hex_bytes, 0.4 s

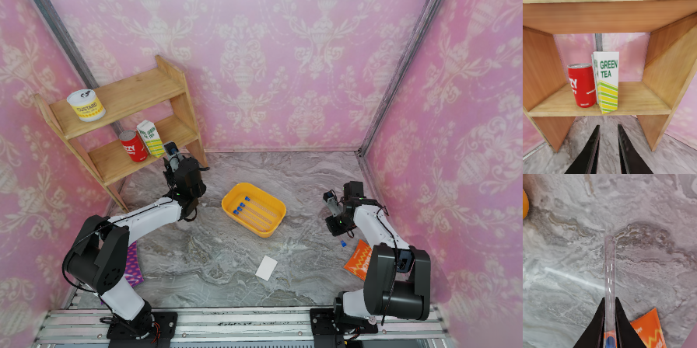R 263 801 406, -9 96 26, 93 -1 37, 12. L -320 602 566, -66 3 75, 75 1 66, 23. Camera 870, 0 77 64, 100 0 0

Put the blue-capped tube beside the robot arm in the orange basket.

AE658674B87E880654FF681080F7FA7FB8027F3C2D
